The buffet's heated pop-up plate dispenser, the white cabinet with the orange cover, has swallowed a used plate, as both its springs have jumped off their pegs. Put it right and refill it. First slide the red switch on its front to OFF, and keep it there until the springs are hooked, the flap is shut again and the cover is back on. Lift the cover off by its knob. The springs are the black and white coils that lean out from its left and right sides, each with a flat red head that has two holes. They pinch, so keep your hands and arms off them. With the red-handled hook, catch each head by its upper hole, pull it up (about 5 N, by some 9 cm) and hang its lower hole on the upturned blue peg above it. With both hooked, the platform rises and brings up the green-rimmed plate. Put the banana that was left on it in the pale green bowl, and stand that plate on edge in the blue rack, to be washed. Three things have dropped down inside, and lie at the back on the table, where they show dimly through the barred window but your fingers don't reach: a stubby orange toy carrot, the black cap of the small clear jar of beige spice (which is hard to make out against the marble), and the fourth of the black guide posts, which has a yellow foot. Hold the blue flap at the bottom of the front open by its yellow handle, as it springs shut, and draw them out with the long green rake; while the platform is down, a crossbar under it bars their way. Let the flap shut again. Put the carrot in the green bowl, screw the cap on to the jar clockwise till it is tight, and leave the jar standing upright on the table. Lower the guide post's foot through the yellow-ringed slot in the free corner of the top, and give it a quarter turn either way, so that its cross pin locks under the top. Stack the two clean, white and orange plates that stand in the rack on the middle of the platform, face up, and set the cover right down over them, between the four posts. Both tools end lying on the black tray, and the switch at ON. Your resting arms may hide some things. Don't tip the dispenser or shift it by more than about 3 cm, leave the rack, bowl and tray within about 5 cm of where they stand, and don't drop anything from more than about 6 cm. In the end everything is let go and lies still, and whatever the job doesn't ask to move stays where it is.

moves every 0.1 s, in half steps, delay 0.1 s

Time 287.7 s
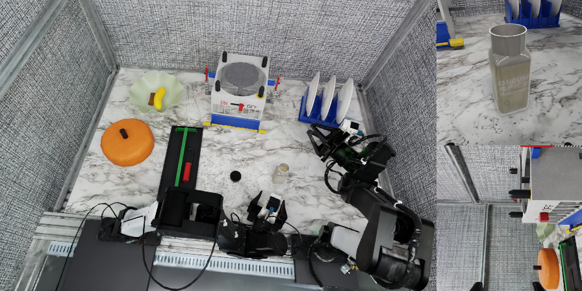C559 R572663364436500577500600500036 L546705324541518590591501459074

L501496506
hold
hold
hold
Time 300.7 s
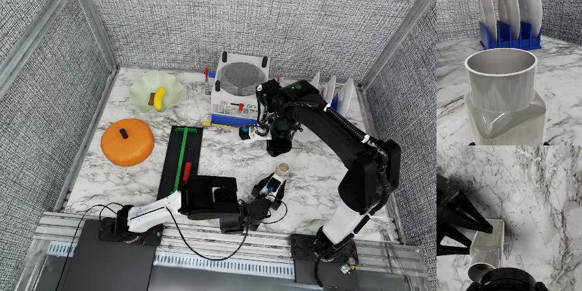C559 R547678352500600500503500600040 L555709343558503581581502442044

R530480475504466502490
R524488476504472502490
R526492476504476502490
R521484486508478503490
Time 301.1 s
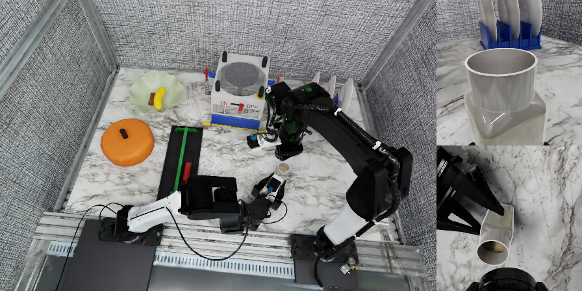C559 R551678348502600497489503599040 L555709343558503581581502442044

R517484490509482505490
R515486493511482505490
R513486493509484505490
R513486491509484505490
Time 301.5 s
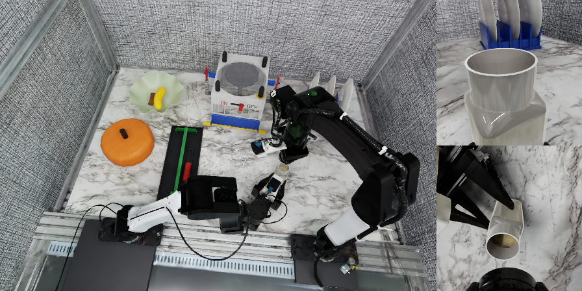C559 R554679345502600497483503598040 L555709343558503581581502442044

R510484495509486505490
R508484497509490505490
R504482502509492505490
R502482502509494505490
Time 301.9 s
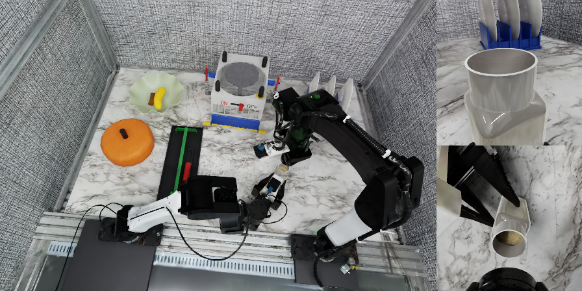C559 R555679345502600497479503598040 L555709343558503581581502442044

R502482502509496505490
R502482502509496505490
R502484500506498503490
R500492500
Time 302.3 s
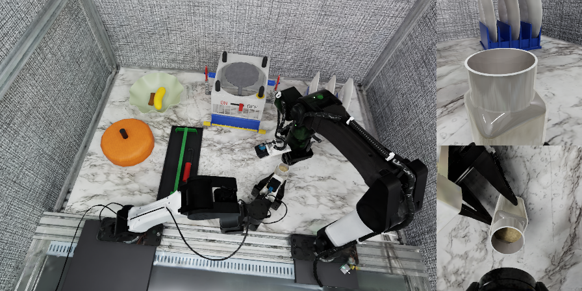C559 R555677345500600500477500597040 L555709343558503581581502442044

hold
hold
hold
L500500500500500500517
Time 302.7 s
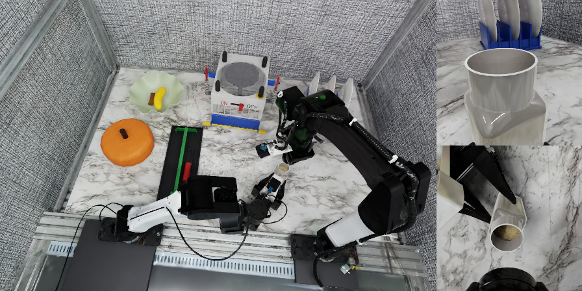C559 R555677345500600501477499597040 L555709343558503581581502442044

L500500500500500500517
L500500500500500500515
hold
hold
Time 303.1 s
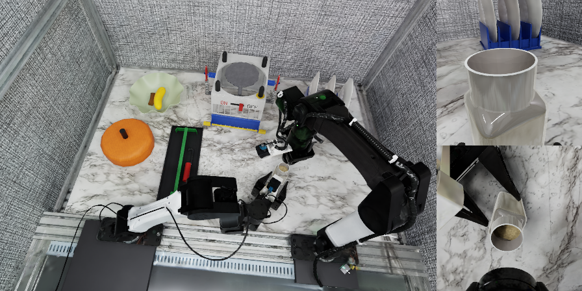C559 R555677345500600501477499597040 L555708343558503581581501442059

hold
L500500500500492500500
L500500502498482500500
L500500502498476500500
L496508502498470502500
L492516497497468506500
L490520497497468506500
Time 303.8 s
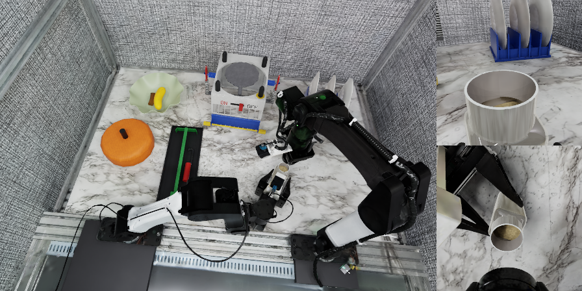C559 R555677345500600501477499597040 L557706344548501588588499452059

L488520499497466506500
L486518499496466504500
L486520499497474506500
L486518495497482506500
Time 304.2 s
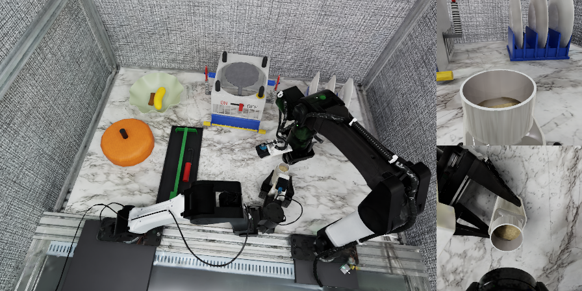C559 R555677345500600501477499597040 L557706345535502594594499465059

L488518495499490506500
L491516495498494504500
L495514492
L495512492
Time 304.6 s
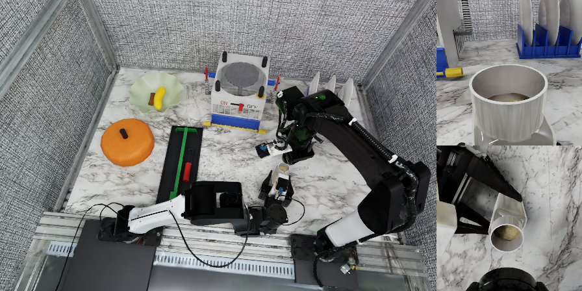C559 R555677345500600501477499597040 L556707345532503595595501468059

L497510492
L499506494
hold
hold
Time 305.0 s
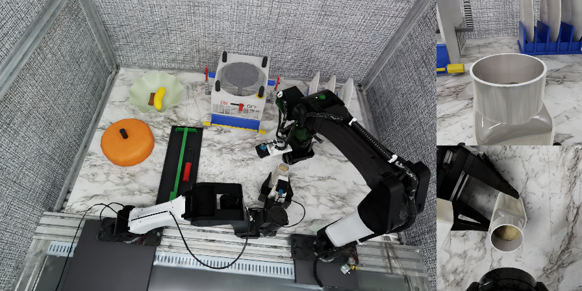C559 R555677345500600501477499597040 L555708344531503595595502469059

hold
hold
L500500502500500500460
L500500502500500500460
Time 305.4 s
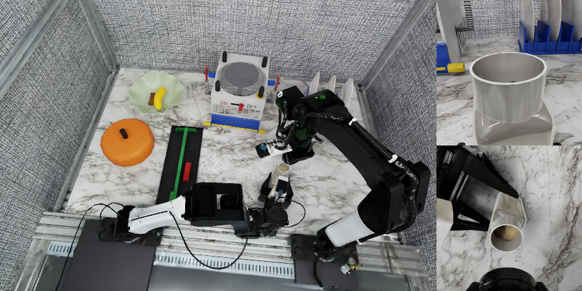C559 R555677345500600501477499597040 L555708344531503595595501469043

L498500502500500500460
L500500500500500500460
L500500500500500500460
hold
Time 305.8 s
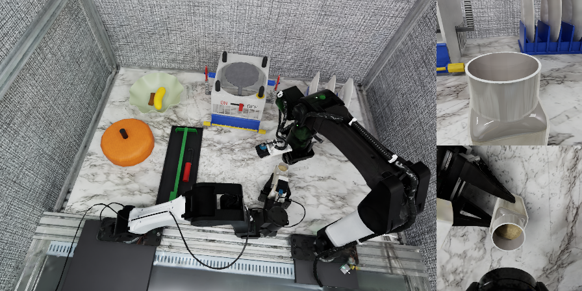C559 R555677345500600501477499597040 L555708344531503595595501469043

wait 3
R500516500500488500490
R498532500502476500490
R498546498500464500490
R500554498500458500490
R498552502502454500490
R496550502504454502490
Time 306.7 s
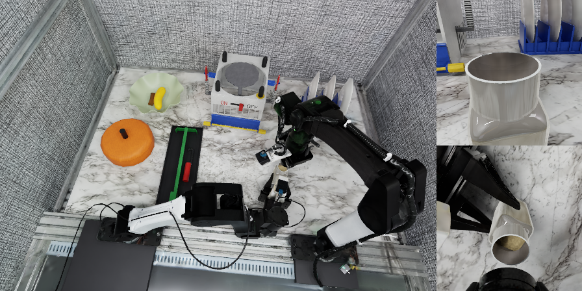C559 R555684344500600499462501592040 L555708344531503595595501469043

R496536504504464502490
R498522504504476502490
R498510502504486500490
R500516498500490500490
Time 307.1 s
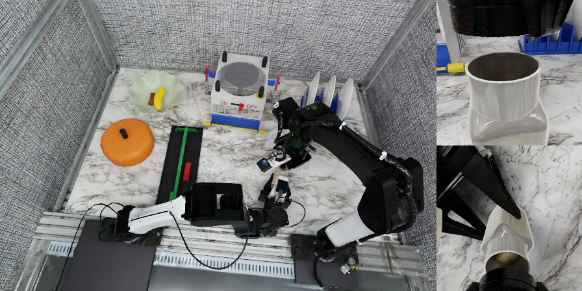C559 R555688346499600501451498587040 L555708344531503595595501469043

R501526494500494498490
R503530494498494498490
R503532494
R502526496
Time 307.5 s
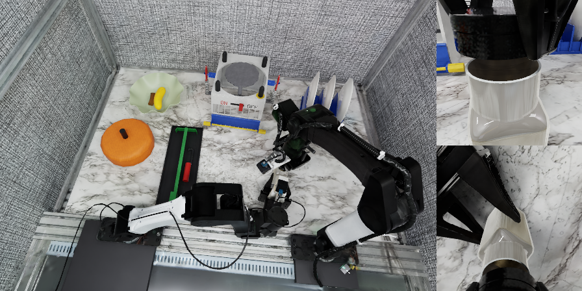C559 R555690345499600501450498587040 L555708344531503595595501469043

R502528496
R502528496
R502528496
R502524498
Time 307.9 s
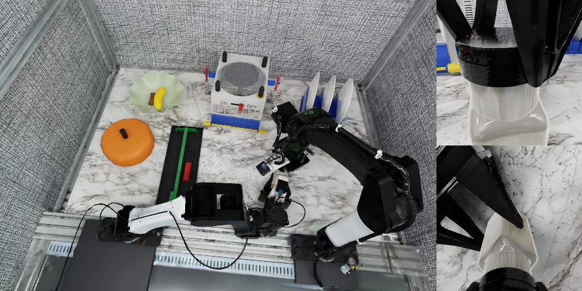C559 R555693345499600500450499587040 L555708344531503595595501469043

R502516500
R502512500
R502510500
R502510500
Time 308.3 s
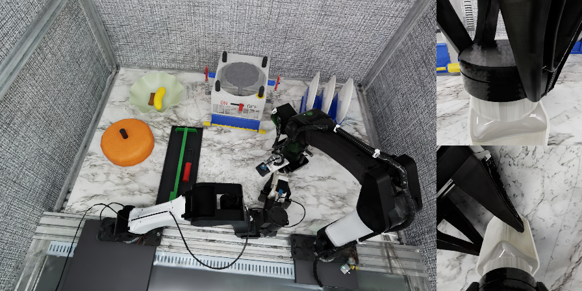C559 R555694345499600500450499587040 L555708344531503595595501469043

R502510500
R502508500
R502506500
R502506498
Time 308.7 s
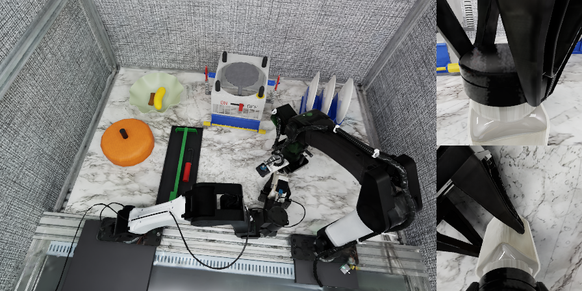C559 R555695345499600501449499586040 L555708344531503595595501469043

R504504496
R504504496
R504504496
R504506496
R504504496
R502504496
R502504496
R502504496498534498506
R504506496498568500500
R504504496498598500500
R502502498498614500500
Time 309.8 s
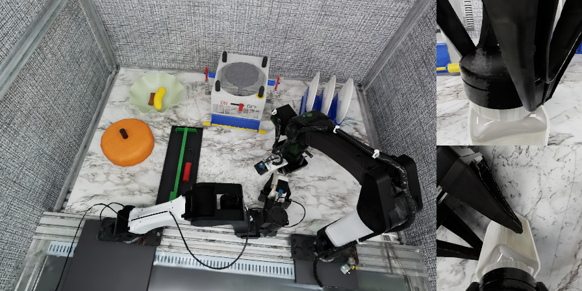C559 R555695345499600501468499595041 L555708344531503595595501469043

R502502498498622500500
R502502498498628500500
R502502498498630500500
R504502498496632500500
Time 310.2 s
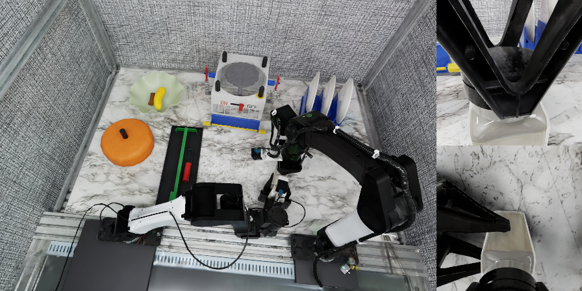C559 R555695345499600501523499597041 L555708344531503595595501469043

R504500496496632502500
R504500496496634502500
R504500496496634500500
R504502496496634500500
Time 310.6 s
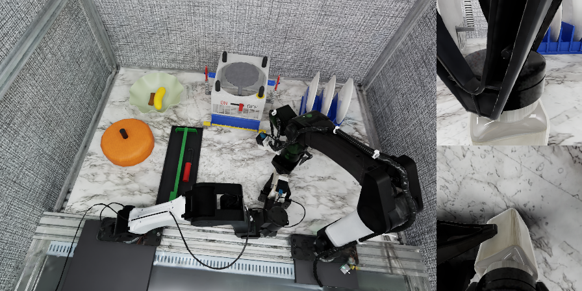C559 R555695345499600501573500568041 L555708344531503595595501469043

R504500496496634500500
R502500496496636502500
R502500496496638502500
R498502498496642504500 L498498502500500502460
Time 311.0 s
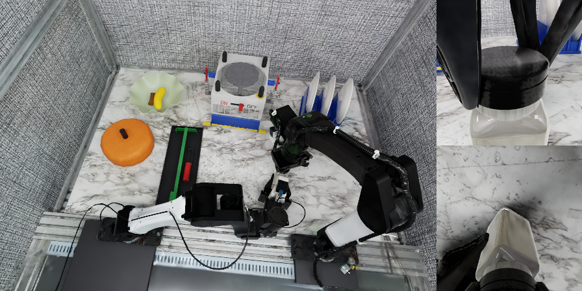C559 R556695344501600501598499521041 L556708343532503595595501468042

R498500500498616504500 L496500502500498500460
R496502500498584504500 L496500502500498500460
R496502498496554504500 L496500504
R494502497496536504500 L496500504
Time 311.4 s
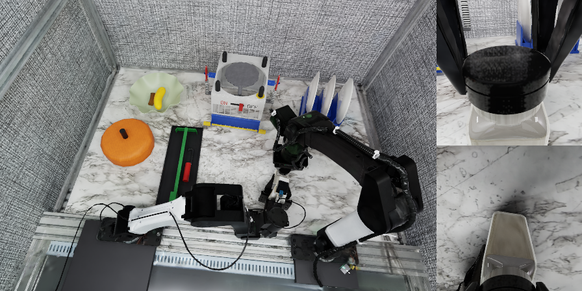C559 R556695345502600502599498484040 L556708343532503595595501468042

R494500497496528504500 L496500504
R494502497496526504500 L496500504
R494500497496522504500 L496500504
R494500497496520504500 L496500502
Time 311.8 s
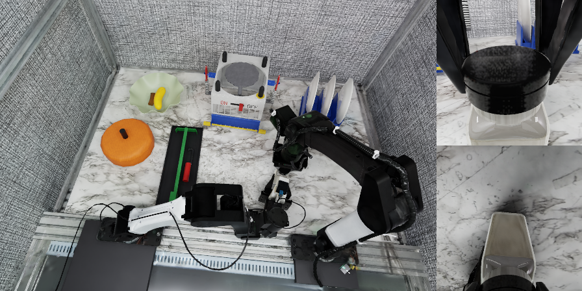C559 R556695345502600502598498478040 L556708343532503595595501468042

R494500499496516504500 L496500502
R494500499498512504500 L496500502
R494500499498508504500 L496500502
R494500499498504504500
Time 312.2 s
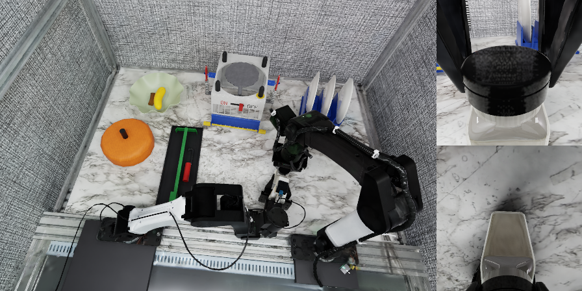C559 R556695344502600501596498473040 L556708343532503595595500468042

R494500499
R494500499
R494500499498536504500
R494500501498570504500
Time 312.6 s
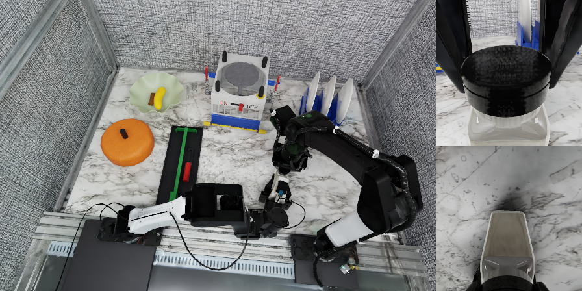C559 R556695344502600501595498470041 L556708343532503595595500468042

R496500500498598504500
R496500504500614504500
R496500504500622504500
R499500506502620502500
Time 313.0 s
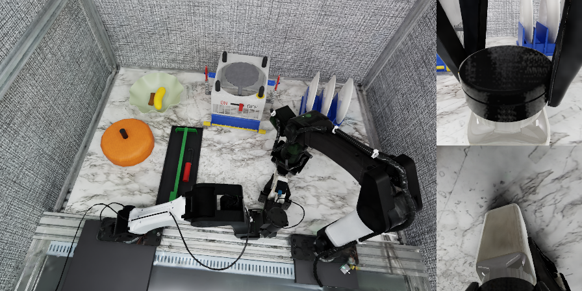C559 R555695343500600498571499429041 L555708343531503595595498469042

R501498508502622500500 L502502500501502506490
R503498510504628498500 L504502500501502506490
R503498510504596498500 L504502500501502508490
R507498511506558495500 L504500498
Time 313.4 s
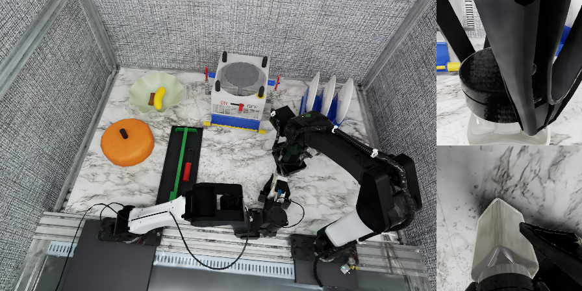C559 R554696342498600497524498403042 L555708344531503595595499469041

R511496511505532493500
R511496511505520493500
R511496511505512493500
R509496511507508493500
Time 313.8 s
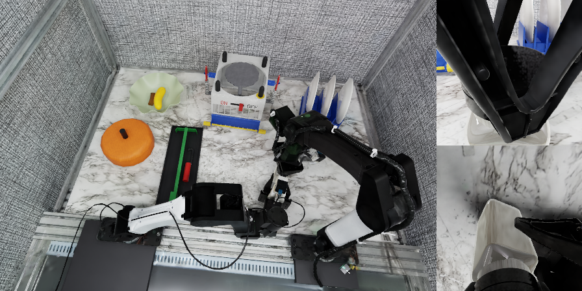C559 R554696343498600497511498401042 L555708344532503595595500468041

R509496511508502495500
R507496509506500495500
R507496509506496495500
R507496507506496495500
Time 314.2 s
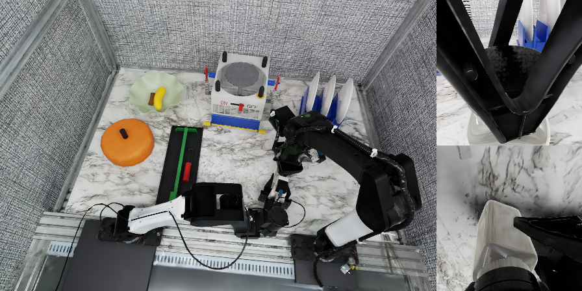C559 R554696343498600497508498400042 L555708344532504595595501468041

R507496507506496495500
R507496507506496495500
R507496507506496497500
R507496507504496498500
R507496507504496498500
R507496507504496498500
R505498508504496498500
R505498508504496498500
R505498506
R505496506
R505498506
R505498506
R503498506
R503498506
R502498504
R502498504
R502498504
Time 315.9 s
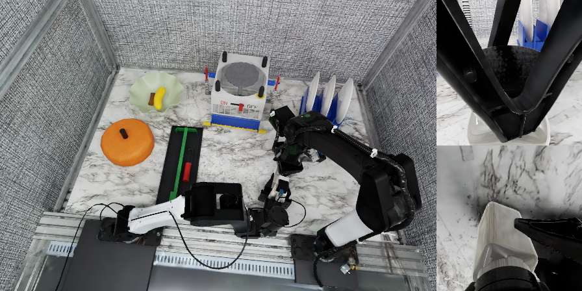C559 R554696343499600498509498400042 L556708344532504595595503468041

R502498504
R502498502
R502498502
R502498502
R502498502
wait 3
R502498502502502500514
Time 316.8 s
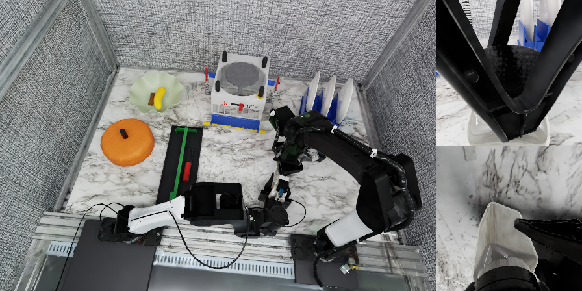C559 R554696343499600499510499401042 L555708344531504595595503468041

R502498502502502500510
R500498498500500502506
R489502485493500507500
R487504485493500507500
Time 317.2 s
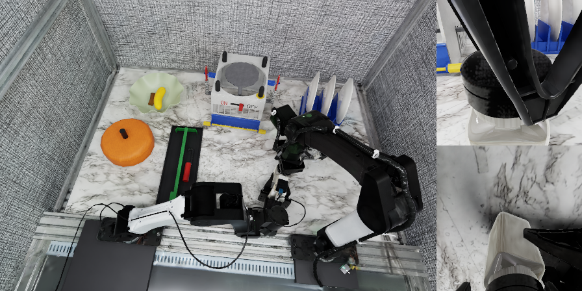C559 R556695345502600503510503400052 L555708344531504595595502469042

R487504485493500507500
R487476485493500507500
R487450485493500507500
R487424487495500507500
R488416483493500507500 L504500498
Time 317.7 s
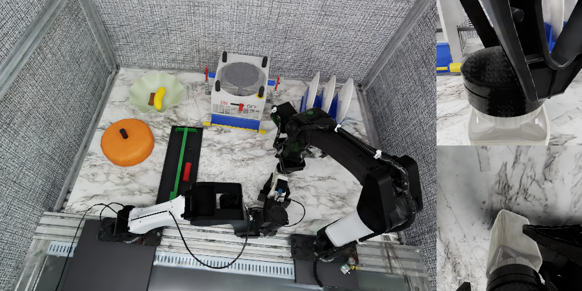C559 R555689347501600505510505401052 L555708344530504595595501470042

R494444474488500503500 L506500497
R500480460482500500500 L506500497
R502508456480500498500 L506500497
R501512462482500500500 L506500499
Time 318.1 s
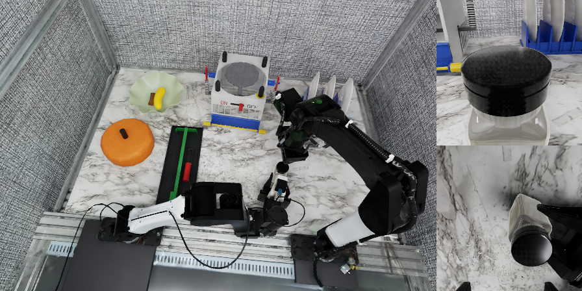C559 R555681348500600508510508401052 L555708344530504595595501470042

R497512466484500501500 L504500498
R497512468484500501500
R495510470486500501500
R496508478488500503500
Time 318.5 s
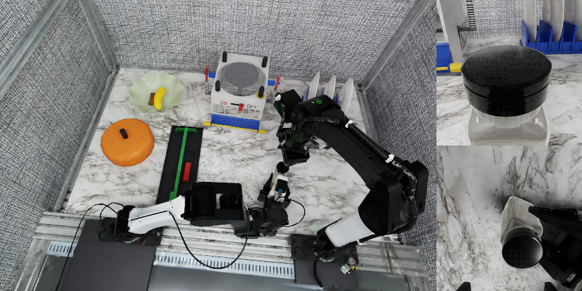C559 R555681346501600504510504401052 L555708344530504595595502470042

R495506486492500503500
R495504492
R496504496
hold
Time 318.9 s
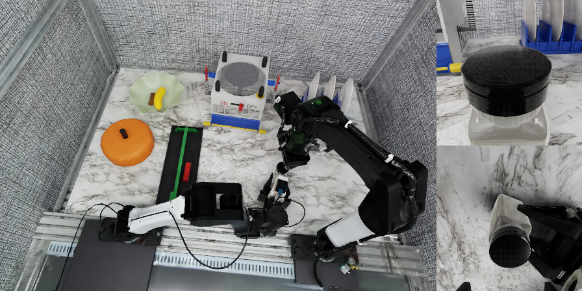C559 R555682344499600501509501400052 L555708344530504595595502470042

hold
hold
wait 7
R514496521509488493480 L502500502500500498529
R530490537517476488480 L502500500500500498529
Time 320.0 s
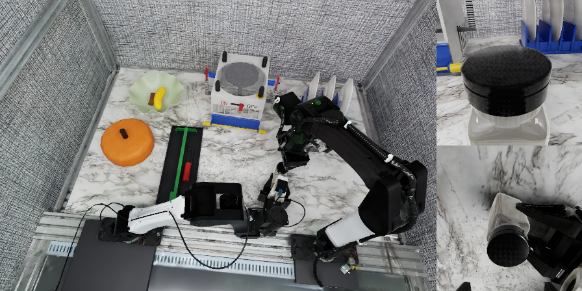C559 R555682344499600501510501400043 L555708344531504595595502469044

R541486554525464484489 L502500502500500498526
R550480564530456479500
R553476570534454479500
R553470570536452477500 L498500502
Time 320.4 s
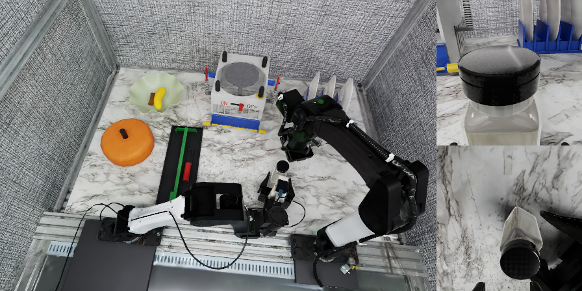C559 R559681351505599510527509404032 L555708344532504595595502468070

R555468569536450477500 L488488477
R555466571538450476500 L482476451
R553466571538452476500 L458466440500496498500
R549466570536452479500 L438448441498492496500
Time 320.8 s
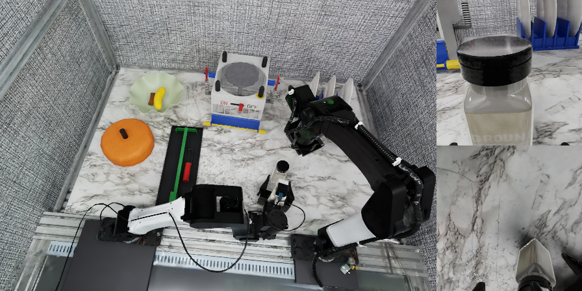C559 R567679358510596525548517414032 L554710337534505594594506466070

R538468559530462481500 L441436467497488490500
R533468555531466483500 L434434498495484486500
R531468551529468483500 L420446523493482491500
R533466553531468485500 L403460533493482495500
